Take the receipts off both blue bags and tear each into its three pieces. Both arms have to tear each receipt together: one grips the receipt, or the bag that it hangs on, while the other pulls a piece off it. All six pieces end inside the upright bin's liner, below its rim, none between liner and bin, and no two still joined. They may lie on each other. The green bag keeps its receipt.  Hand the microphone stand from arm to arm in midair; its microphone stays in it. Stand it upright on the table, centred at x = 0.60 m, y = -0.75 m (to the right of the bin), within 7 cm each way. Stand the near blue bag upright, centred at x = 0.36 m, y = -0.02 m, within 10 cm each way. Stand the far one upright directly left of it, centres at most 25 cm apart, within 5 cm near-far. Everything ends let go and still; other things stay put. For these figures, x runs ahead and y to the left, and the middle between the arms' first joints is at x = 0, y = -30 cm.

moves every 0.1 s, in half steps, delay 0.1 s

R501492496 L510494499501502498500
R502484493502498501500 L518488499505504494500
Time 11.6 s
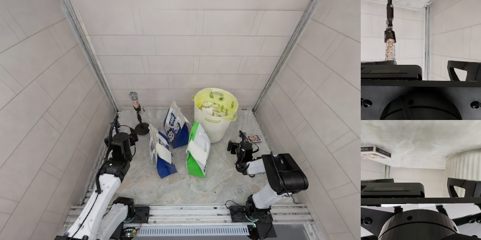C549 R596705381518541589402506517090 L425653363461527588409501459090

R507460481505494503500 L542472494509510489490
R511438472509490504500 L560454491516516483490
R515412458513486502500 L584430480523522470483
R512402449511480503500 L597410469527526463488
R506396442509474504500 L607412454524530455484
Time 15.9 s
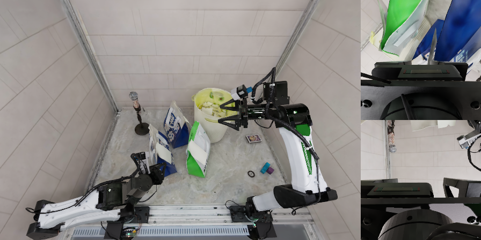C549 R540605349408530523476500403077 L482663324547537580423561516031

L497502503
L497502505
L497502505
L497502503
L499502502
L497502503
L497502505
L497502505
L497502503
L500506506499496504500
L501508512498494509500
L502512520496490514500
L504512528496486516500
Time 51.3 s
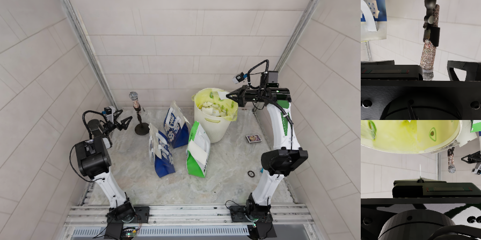C549 R562623398425542551444501417000 L421665405563493578423506563089

R506510505 L511538557516484497500
R506510505 L511512557515486500500
R506510505 L503492547515486500500
R506508505 L496492537511488501500
R506508505 L489500526506488500500
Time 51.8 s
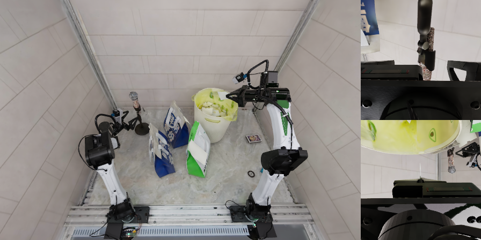C549 R562623398425542551444501417000 L426674413560489579421504561089

R506506505 L485506519504490499500
R506506505 L486508517503490497500
R503506503 L487508514501492498500
R503506503 L487508514501492498500
R505506503 L487506514501492498500
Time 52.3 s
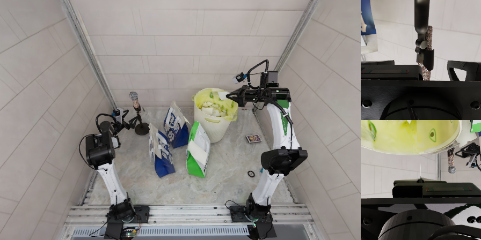C549 R562624398425543551444500417000 L426673415559489580420503560089

R503506503 L487506514501492498500
R503506503 L489506514501492498500
R503506503 L489506514501492498500
R503506503 L489506514501492498500
R505506503 L489506514501494498500
R503506503 L489506514502494499500
R502504501 L491506511502494499500
L492504509
L492504509
L492504509
L492506509
L492504509
L494504508
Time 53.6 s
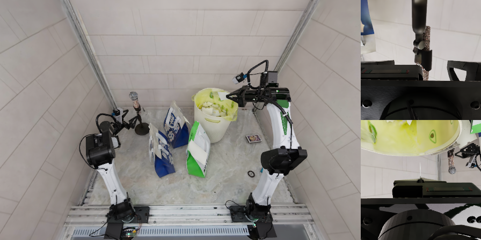C549 R562624398425543550444499417000 L426673415558488581419503559089

L494504508
L492504509
L494504508
L494504508
R496510509498502499500 L498504515
R492522517494508495500 L502502522
R485552540486520489500 L516500539
R476578561480530483500 L525500555
R464608577475540478500 L530504566497494497500
R468630589470550475500 L530508568495494497500
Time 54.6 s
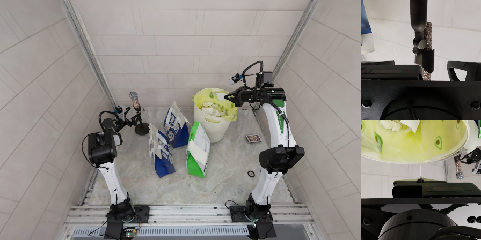C549 R560631403432550553437497422000 L430671420559487580420500560089

R481638585469560474500 L519512557495492497500
R491636578473566471500 L507516544495492497500
R502626562477568471500 L494518529495492497500
R505616553480566475500 L489518520495492497500
R510588541487556479500 L489516514495494497500
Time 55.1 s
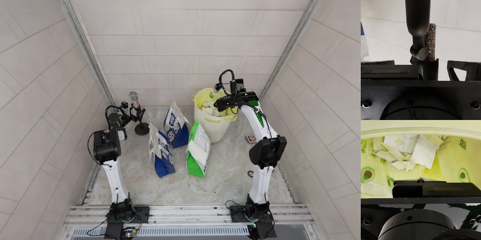C549 R554657414460572556416495447000 L435670428559487580420501560089

R511564532493544483500 L489514512498494499500
R513534521499530490536 L491512511
R508514514503518495536 L491512511
R503506510503510497523 L491512511
R498506507503506497500 L491512511
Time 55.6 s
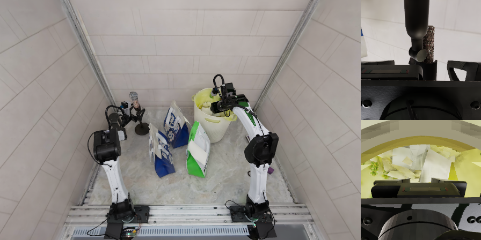C549 R555667418477578558406498465035 L435671428558487580419501559089

R495508506 L491512511
R493506506 L491512511
R493506504 L492510509
R491506505 L495506504
R491506505
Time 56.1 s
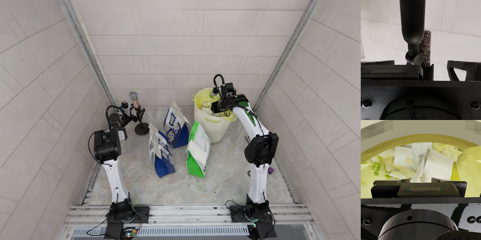C549 R556667418478578559406499467036 L434672429557488581418502558089

R491506505
R491506505
R491506505
R493508504
R494508502
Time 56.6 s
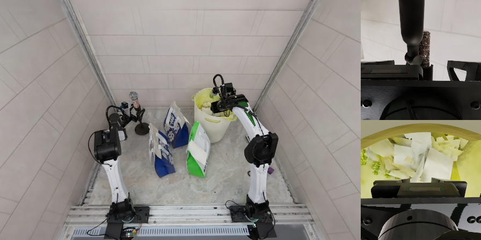C549 R555667419479578560406500467036 L434672429557488581418502557089

R498506501
hold
hold
hold
hold
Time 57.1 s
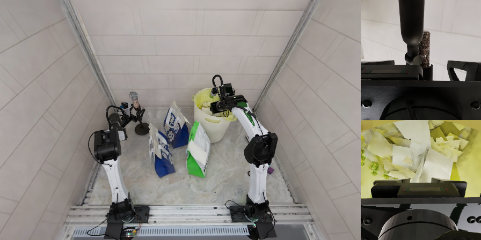C549 R555667419479577560406500467036 L434672429557488582418502557089

hold
hold
hold
L500498500500500500460
L500498500500500500460
L500498500500500500460
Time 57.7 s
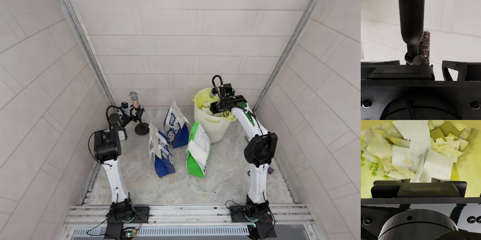C549 R555668419479578560406500467036 L434672429557488582418502557060

L500498500500500500470
L500498500500500500479
L500498500500500500482
L500498500500500500482
L500498500500500500482
R499490498502496501500 L500492500
R501482496503490503500 L500488500
R500458492509478508500 L499470498
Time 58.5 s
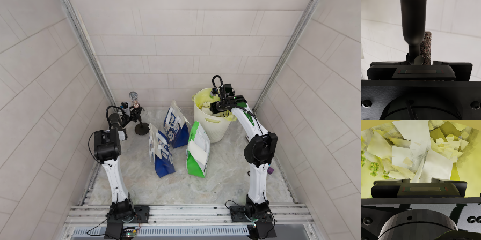C549 R555668419479578560406500467036 L434672429557488582418502557039

R500432485516468512500 L499452498
R498400473524454518500 L500418494
R500368465531442522500 L501382489
R494348452536434525500 L503336480506500500490
R484344440539426528500 L503292474515500502490
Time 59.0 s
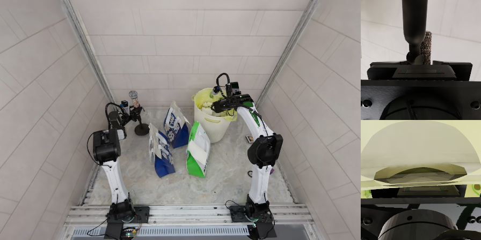C549 R555660417462572558414495449036 L434671430556494582418509557038

R477354421539426528500 L503252468522500504490
R472362406537428527500 L503236462524500505490
R470374390534436530500 L504242455522500504490
R469384380532444530500 L502258451515502502490
R472394369529454533508 L510282441511504501490
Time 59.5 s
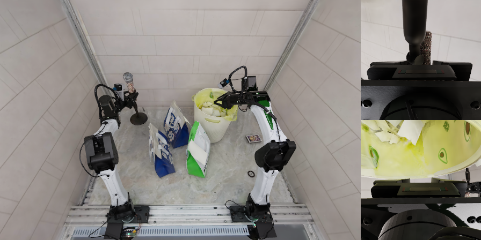C549 R553640406431552551438495421036 L434637427557491582418505557038

R473394366530462537508 L517298430508508498490
R472390360533468540509 L536316408508512498490
R471386358533472542505 L551320391508518498490
R463392361531472543508 L569330367512526499490
R454398365529472543505 L583334351514530498490
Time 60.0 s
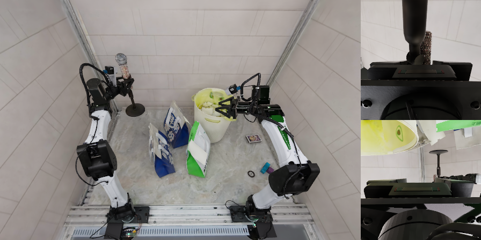C549 R548627381414530542454495411049 L437610419559492580420507560038

R440418372524470541508 L594342337516534499490
R429434377519470538505 L604350330516538499490
R424442383517470537507 L612364328516542497490
R424448389516474535505 L612376328515544495490
R426452405515478531505 L613394329515546494490
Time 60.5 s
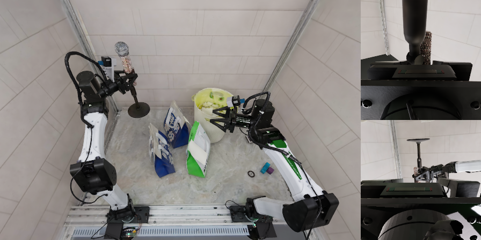C549 R534619356404506528472495404060 L452588396574488566434506575038

R429452423516484527500 L612414334513548494490
R445458454513494521500 L615434337512552492490
R457466475511502516500 L614446342512554492490
R476474495507506510500 L613456344512554490490
R487480504506508507500 L610456343513554488490
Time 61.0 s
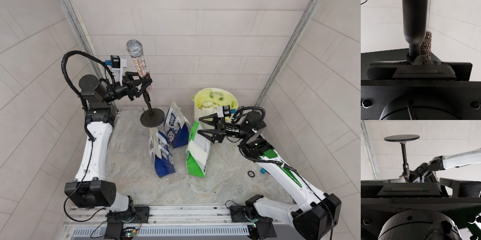C549 R519615342401493515485498401063 L475579369591483539462507592038

R496486507504508505500 L601464354514548490490
R498492509501506504500 L590468367516544489490
R500492506 L576482396514536492490
R502496506 L565494425511528495490
R501498504 L552512458508520500490
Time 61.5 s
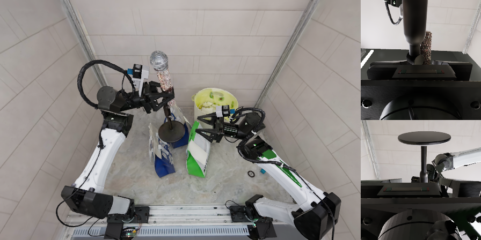C549 R518613343402490517483499401063 L498578347598480505496506600038

R501498504 L547522482509514504490
R501498504 L541536505508508506490
R501498504 L541546519504506507490
R501498504 L533540520502504508490
R501498504 L527530513504504507490
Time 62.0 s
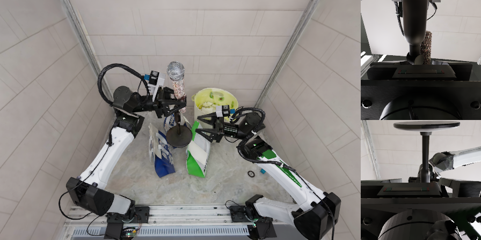C549 R518613343402490517483499401063 L508585346599484494507505600038

R501498504 L518516503506502505490
L513504494508502500490
L504488486510502497490
L499480484510500497490
L498480486509500495490
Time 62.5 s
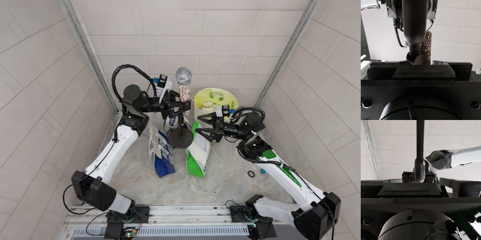C549 R518613343402490518482499402063 L511591349599488492509507599038

L498480486509500495490
L498478486509500495490
L498478486509500495490
L498478486509500495490
L498478486509500495490
L498478486509500495490
L498478486509500495490
L498480486509500495490
L497480488507500496490
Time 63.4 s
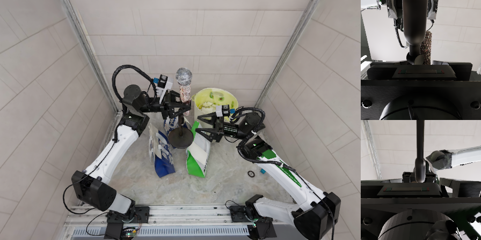C549 R518613343402490518482499402063 L511591348599488492509506599038

L495484491505498496490
L496484493
L496486493
L496486493
L496486493
L496486493
L496486493
L496486493
L496488493
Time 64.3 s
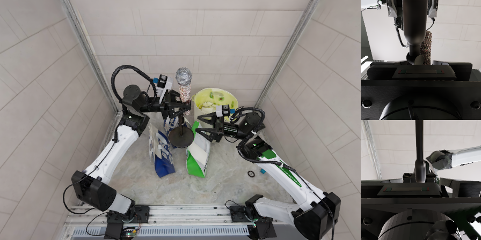C549 R518613343402490518482499402063 L511590348599488491509504600038

L496490495
L496492495
L499496496
L499496498
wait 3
R492498500
R484498503
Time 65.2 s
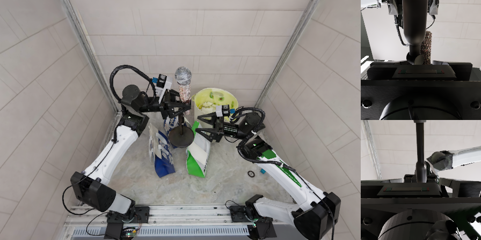C549 R518613343402490518482499402063 L511589347599487492509503600038

R466496506
R450492508
R439488512
R432488516
R439490518504506499500
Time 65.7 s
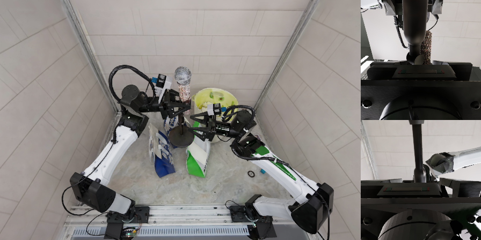C549 R509613344402490515485497401063 L511589347599487492508502600038

R447492518504506499500
R465494515504506499500
R476498511504506499500
R488500508504506499500
R495500504
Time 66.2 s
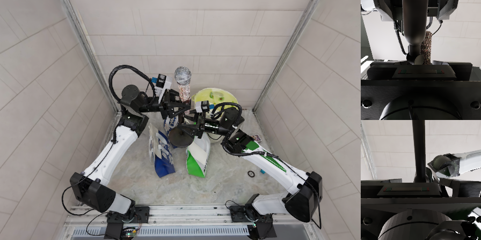C549 R500612346402490517484497401063 L511589347599487492508502600038

hold
hold
hold
hold
hold
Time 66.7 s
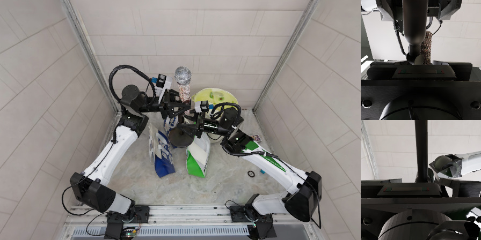C549 R500612347402490518482498402063 L511589347599487492508503600038

hold
hold
hold
R500500500499500498460
R500500500500498500460
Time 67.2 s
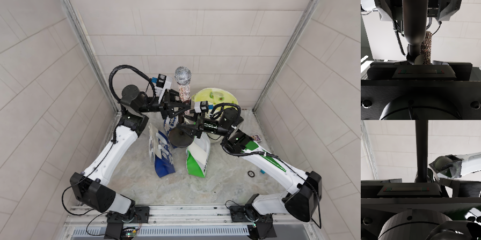C549 R499612347402490518482499402054 L511589347599487492508503600038

R500500500500498500460
R501502502498500501476
R501502502498500501477
R501502502498500501478
R501500502498500501478
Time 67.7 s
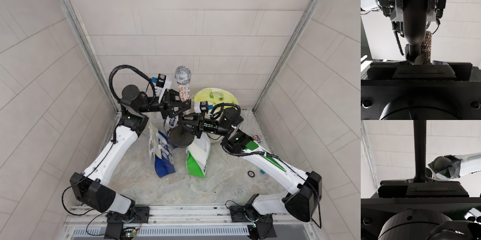C549 R499612346402490518482501402024 L511589347599486493508503600038

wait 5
L499502498501502502533
L499502498501502502533
L500504500501502502524
R505482496506500505490 L502516506495502504500
R507472494509500508490 L503522510493502504500
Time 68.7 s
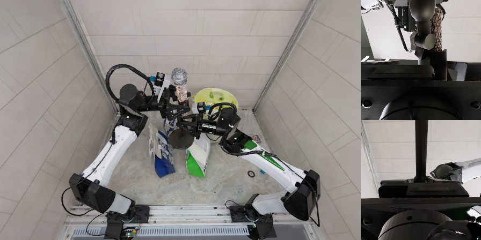C549 R498615347402495518483496402023 L511586346599485492508499600070

R507472494509500508490 L503524510491502505500
R507472494509500508490 L503524510493502504500
R507472494509500508490 L503524510493502504500
R507472494509500508490 L496524509492500507500
R506474492509500508490 L489526512492498507500
R513470496509502508490 L473530514490494509500
